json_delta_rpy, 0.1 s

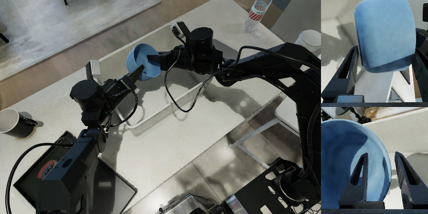R 556 -160 209, 80 50 -33, 30 -81 -50, 34. L 519 -78 230, 44 -89 -13, -48 -36 80, 64. Camera 193 34 724, 34 -21 -92, -52 -85 0

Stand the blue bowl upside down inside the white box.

{"right": {"grip": 0.35}, "left": {"position": {"x": -1.0, "y": -1.5, "z": 0.2}, "grip": 0.57}}
